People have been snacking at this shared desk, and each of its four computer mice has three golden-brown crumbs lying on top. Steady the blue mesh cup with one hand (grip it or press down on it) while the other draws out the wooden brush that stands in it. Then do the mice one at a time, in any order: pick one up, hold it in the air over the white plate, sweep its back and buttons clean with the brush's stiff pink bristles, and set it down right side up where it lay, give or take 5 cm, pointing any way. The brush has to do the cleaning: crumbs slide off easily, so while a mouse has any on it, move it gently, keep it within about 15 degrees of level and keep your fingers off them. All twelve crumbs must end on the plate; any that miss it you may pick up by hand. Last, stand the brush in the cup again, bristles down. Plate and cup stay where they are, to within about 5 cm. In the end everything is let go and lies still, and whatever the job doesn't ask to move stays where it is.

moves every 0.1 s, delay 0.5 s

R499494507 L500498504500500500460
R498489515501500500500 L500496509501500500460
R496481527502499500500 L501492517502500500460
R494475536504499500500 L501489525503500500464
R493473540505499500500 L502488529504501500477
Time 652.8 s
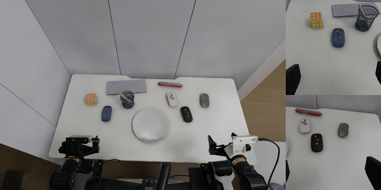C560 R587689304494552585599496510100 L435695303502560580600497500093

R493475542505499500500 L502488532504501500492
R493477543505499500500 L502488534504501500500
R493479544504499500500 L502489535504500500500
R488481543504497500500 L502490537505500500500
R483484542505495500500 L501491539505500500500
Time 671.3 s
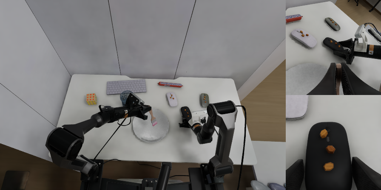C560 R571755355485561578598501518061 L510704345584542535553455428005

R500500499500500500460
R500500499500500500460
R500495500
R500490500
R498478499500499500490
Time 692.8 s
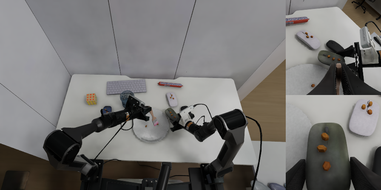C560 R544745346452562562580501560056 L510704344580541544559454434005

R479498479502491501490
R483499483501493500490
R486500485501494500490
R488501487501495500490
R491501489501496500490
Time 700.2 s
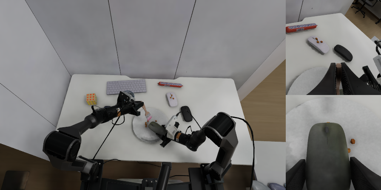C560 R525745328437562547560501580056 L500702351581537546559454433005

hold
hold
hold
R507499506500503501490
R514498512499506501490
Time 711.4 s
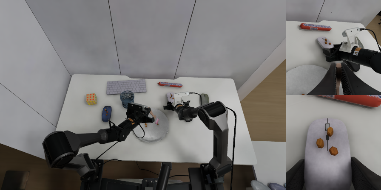C560 R550754382486568572598501518056 L509704343560540569578455457005

R481496462499481499490
R478500457499478499490
R477499456501477500490
R481497468502482501490
R481496469502483501490
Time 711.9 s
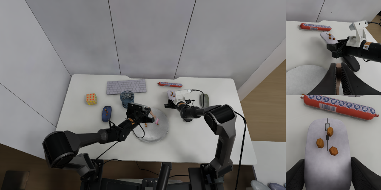C560 R549744379482568571597501525056 L509704343560540569578455457005

R480496466502482501490
R482496470502484501490
R482497466501483501490
R481497463501482501490
R483497468501484502490
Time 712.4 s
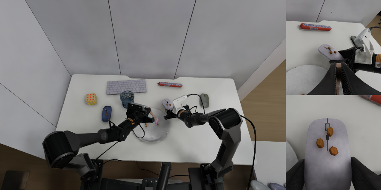C560 R542745363464570562587501549056 L509704343560540569578455457005

R484498467501484502490
R485497469501485502490
R485497469501485501490
R488497476501489501490
R490498480501491501490
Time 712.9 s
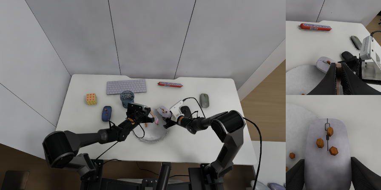C560 R536745350451570552573500568056 L509704343560540569578455457005

R492498482501492502490
R492498483501492502490
R493498485501493502490
R493498486501494501490
R494498488501495501490
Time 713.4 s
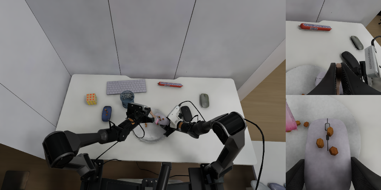C560 R531745339443570543561501579056 L509704343560540569578455457005

R494498489501494501490
R494498489501494501490
R494498489501494501490
R496498491501496501490
R497498494
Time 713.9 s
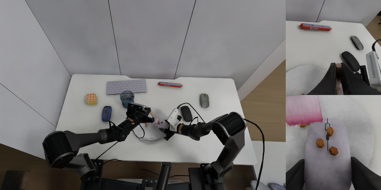C560 R530746335440569540556501583056 L509704343560540569578455457005

R497497495
R497497496
R497497496
R498498497
R499499498
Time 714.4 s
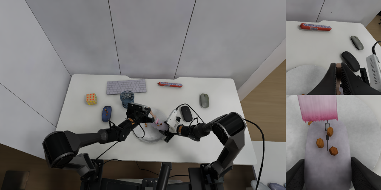C560 R529746333438569537552501585056 L509704343560540569578455457005

hold
hold
hold
hold
L503502503500499500496
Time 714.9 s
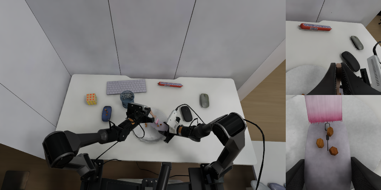C560 R528745332437568537551501586056 L509704343560540569578455457005

L507505505499497500495
L510511508499495500496
L511516510498494500495
L505519507499496501496
L500519502
L491511498
L484505494
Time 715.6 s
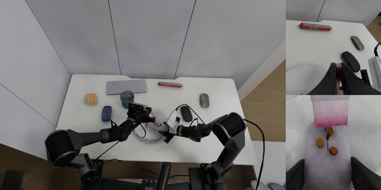C560 R528745332437568537551501586056 L511705345559541570579454460005

L477505496
L473505499
L472507503
L473509505
L481498507
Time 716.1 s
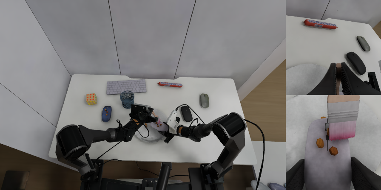C560 R528745332437568537551501586056 L511711346556542572581455463005

L488487508
L506485498
L522487488499502501496
L532489481
L534491479500500501496
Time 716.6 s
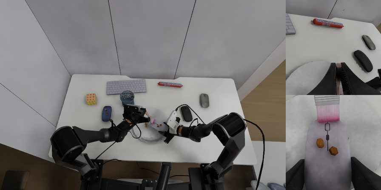C560 R528745332437569536551501586056 L501713348555542572581454464005

L535493480
L529500484
L523505488
L512514492
L504521494500500501496
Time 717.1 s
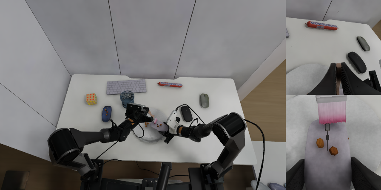C560 R528745332437568536551501586056 L511707343557541571580454462005

L492516500499500500496
L483510503498500500496
L477504505
L473503505
L473505504
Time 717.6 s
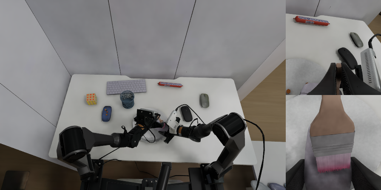C560 R528745332437568536551501586056 L519710339556542572581455463005

L474506504
L474508504
L475509504
L476508504500501502496
L476508505501501501496
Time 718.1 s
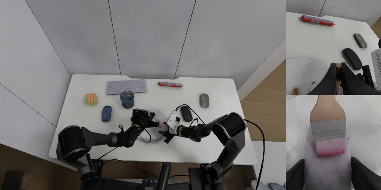C560 R528745332437569536551501586056 L512711341556541572581454464005

L476505504500501502496
L476502503499502502496
L486483501
L495467499500502501496
L500465498
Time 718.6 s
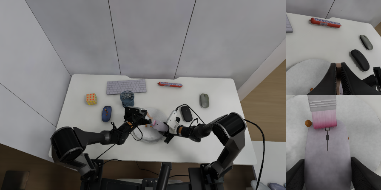C560 R528745332437569536551501586056 L502713345555541572581454464005

L500470500
L499484498
L499494497
L499498497
L500499497
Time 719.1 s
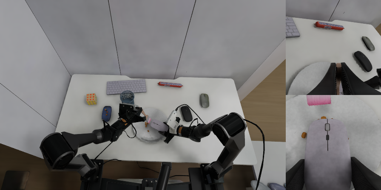C560 R528745332437568537551501586056 L498704347556540572581455462005

L500498498
L500498498
L500498498
hold
hold
